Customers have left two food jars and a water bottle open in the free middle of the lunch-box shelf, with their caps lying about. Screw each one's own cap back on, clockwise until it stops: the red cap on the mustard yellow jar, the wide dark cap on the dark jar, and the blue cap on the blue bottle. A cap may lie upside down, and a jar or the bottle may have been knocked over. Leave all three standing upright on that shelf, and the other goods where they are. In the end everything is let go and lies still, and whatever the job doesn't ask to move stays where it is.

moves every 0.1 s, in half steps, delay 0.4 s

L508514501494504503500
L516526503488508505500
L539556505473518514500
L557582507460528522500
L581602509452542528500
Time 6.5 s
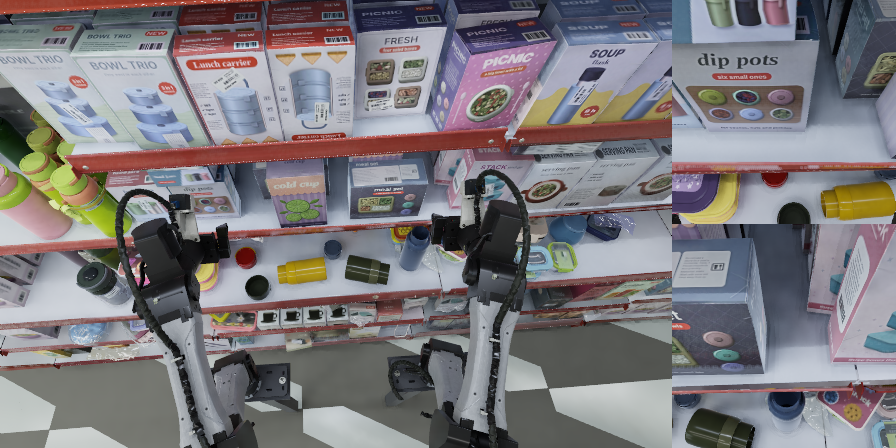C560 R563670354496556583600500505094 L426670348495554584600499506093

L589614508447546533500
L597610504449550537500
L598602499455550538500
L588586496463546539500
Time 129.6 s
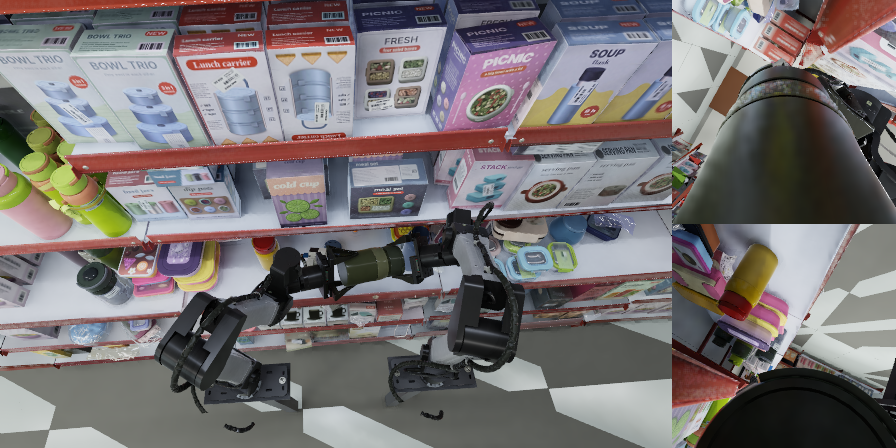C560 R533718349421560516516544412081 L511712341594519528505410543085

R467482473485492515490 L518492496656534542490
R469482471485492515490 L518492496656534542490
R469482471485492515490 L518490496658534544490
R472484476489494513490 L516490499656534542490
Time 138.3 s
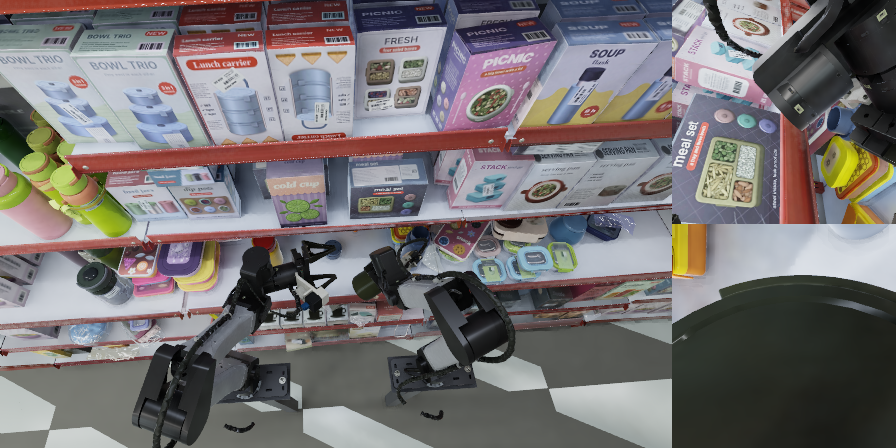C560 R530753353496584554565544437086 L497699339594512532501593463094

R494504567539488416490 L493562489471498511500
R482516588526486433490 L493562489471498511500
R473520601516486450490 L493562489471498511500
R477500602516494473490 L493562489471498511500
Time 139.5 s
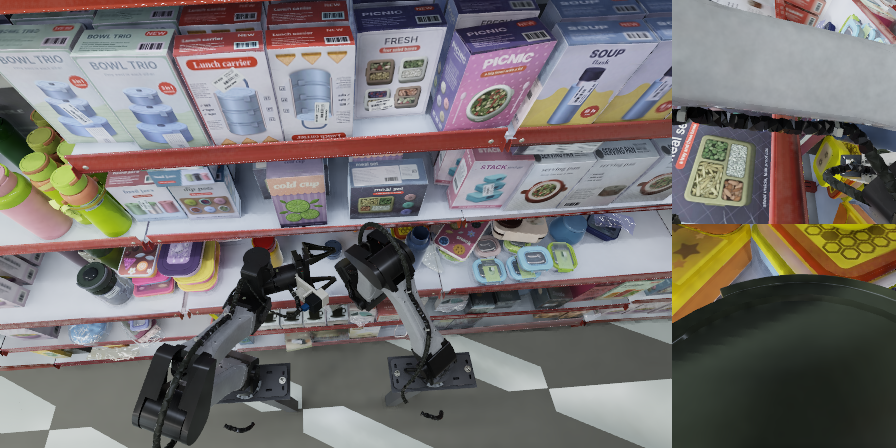C560 R529772373535554577591498460086 L497701338594514532500592461094

R500516518506502497490 L493548493477498508500
R501514514 L495544492479498508500
R501514510 L495536492482498506500
R501514506494496497490 L497524494488498505500
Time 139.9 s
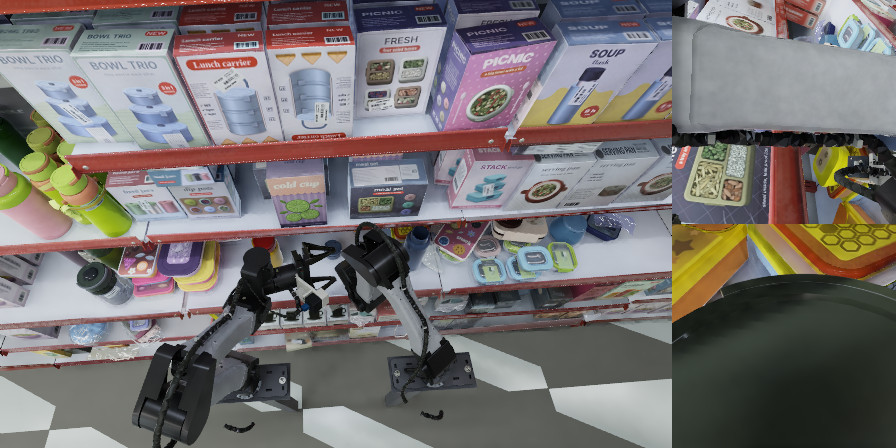C560 R529774374536551578591500458086 L497701338594514532500592460094

R501514506494496497490 L498518496490498503500
R501514506494496497490 L498514498492498503500
R501514506494496497490 L498514498492498503500
R501514506494496497490 L498514498492498503500
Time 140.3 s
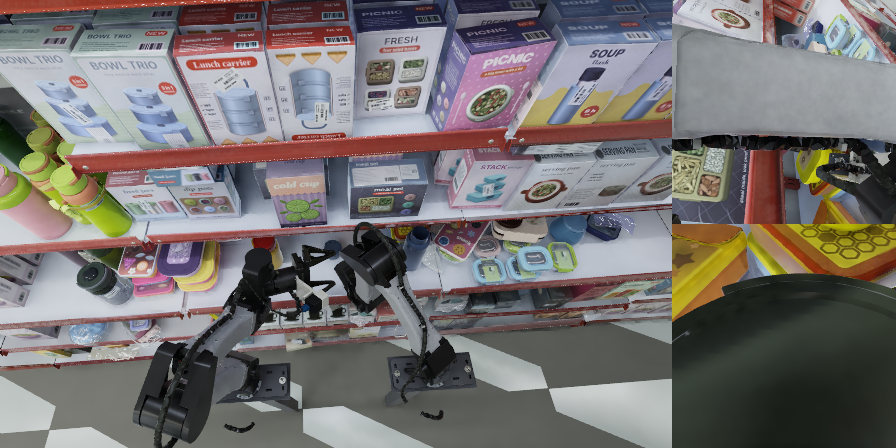C560 R529774375537548579590502457086 L497705337593518531498589455094

R501512506494496497490 L498512498492498503500
R500512502494498497490 L498512498492498503500
R500512498494498497490 L498512500492498503500
R499512494494498497490 L498510500494498503500
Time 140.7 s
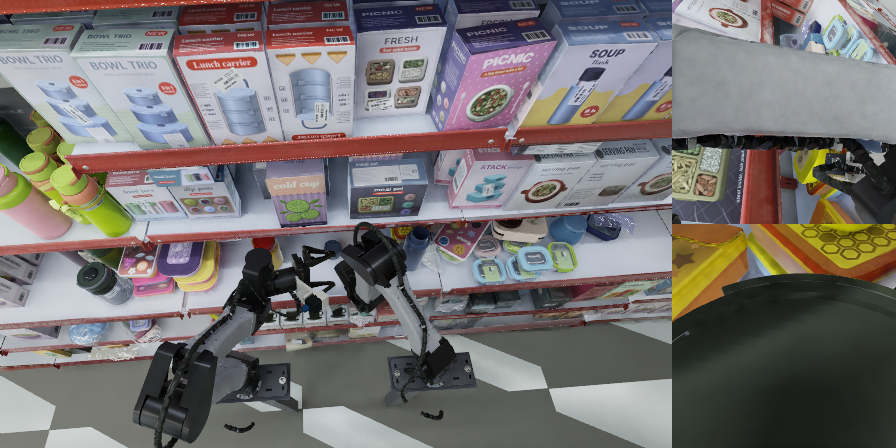C560 R529774376537548579590502457086 L497705337593518531497589454094

R501512494494498497490 L498510500
R501512494494498497490 L498510500
R501512494494498497490 L498510500494498503500
R501512494494498497490 L498510500494498503500
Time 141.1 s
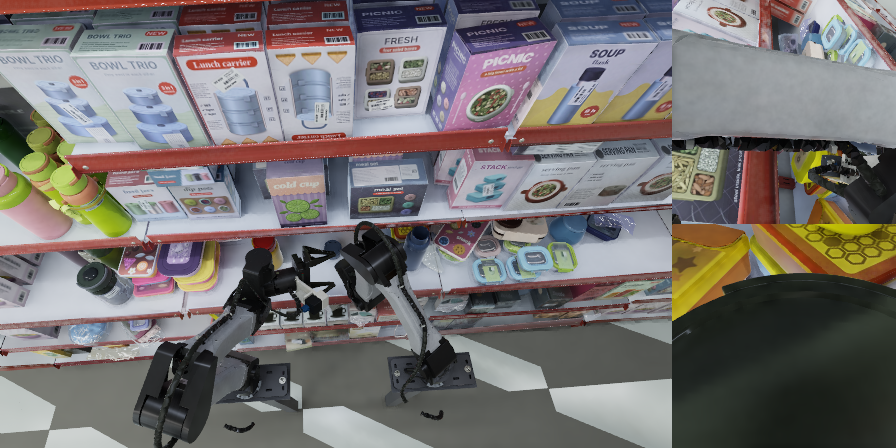C560 R529774377537548580590502457086 L497706337593519531497588454094

R501512494494498497490 L498510500
R501512494494498497490 L498510500
R501512494494498497490 L498510500494498503500
R501512494494498497490 L498508500
R501512494494498497490 L498506500
R501512494494498497490 L498504502
R501512494494498497490
R501512494494498497490
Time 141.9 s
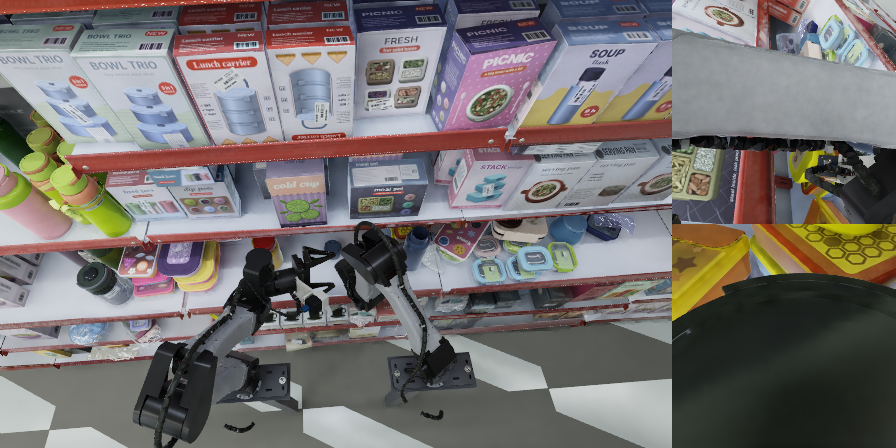C560 R529774377537548580590502457086 L497707337593520530497588452094

R501512494494498497490
R501512494494498497514
R501512494494498497508
R501512494494498497507
hold
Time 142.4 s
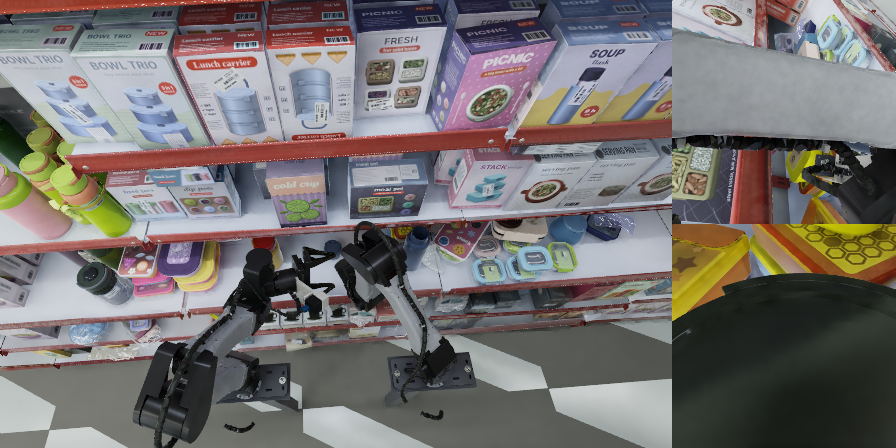C560 R529774377537548580590502457086 L497707337593520530497588452094

R498492502
R498492502
R495486490
R492480477
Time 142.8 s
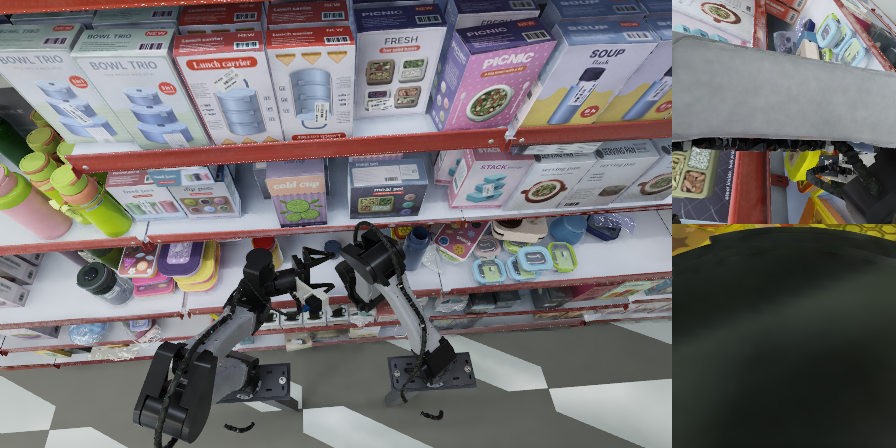C560 R530776375537550578591498458093 L496707337593521531497587451094

R494474458502506500500
R495466446502510498500
R477460446496498498500
R457458448490486499500
R464464439470462497500
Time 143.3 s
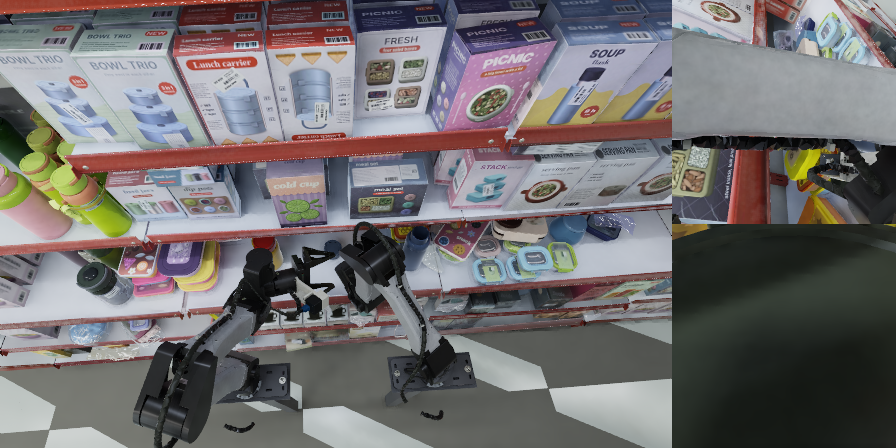C560 R529777372537552577591496459093 L496707337593521531497587451094

R474474432449442494500
R506482427437428493500
R522488432433420496500
R537492441440418501500
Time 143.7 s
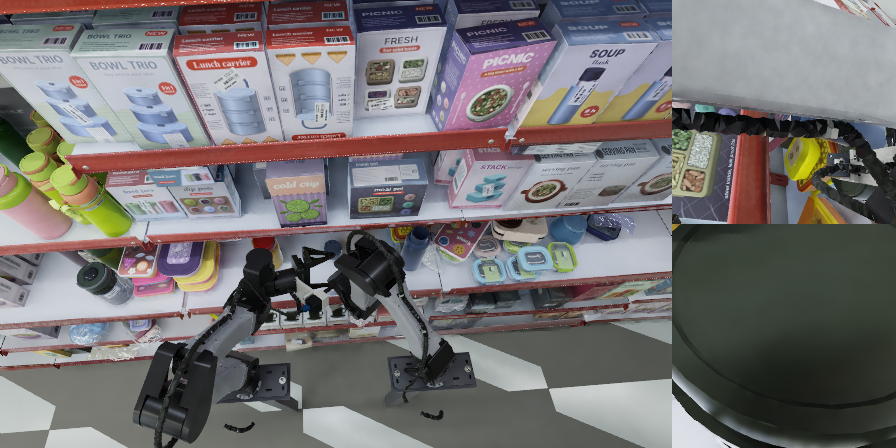C560 R524773363532557576594491467093 L496707337593521531497587451094

R535494445445416509500
R532490457457418516500
R529486465468420523500
R532478475483424530500
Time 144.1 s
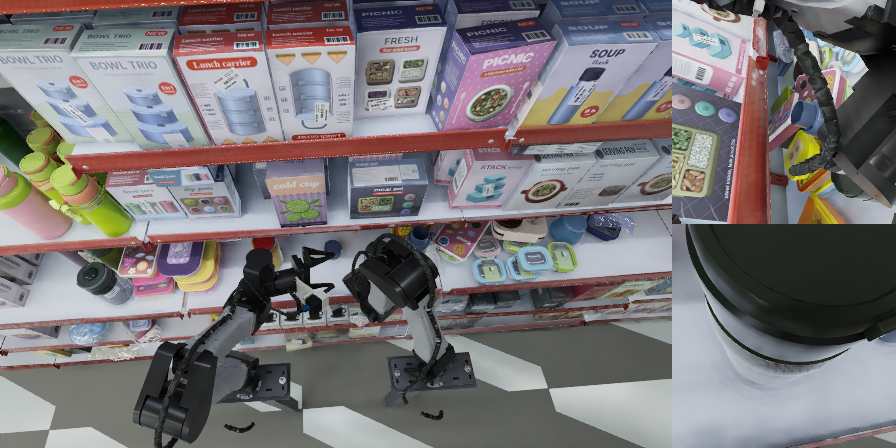C560 R529770354515576563599484497093 L496707337593521531497587451094

R534474481491428535500
R538464493505434538500
R537454511517440539500
R534446521530446540500
